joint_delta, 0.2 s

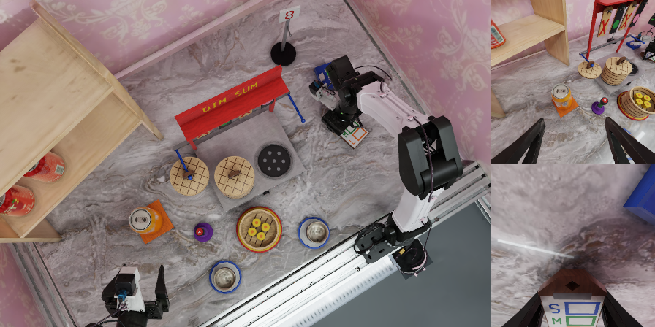R joints -7 112 71 -51 1 -23, 333 -352 17, -3 0 -100, 26 -97 0, 64. L joints 15 42 44 -43 39 28, 239 260 240, 73 -46 -51, -53 -85 0, 76. Camera 186 39 1144, 15 -9 -98, -51 -86 0

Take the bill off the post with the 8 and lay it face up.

R501502493525500501490 L500500500500500500501
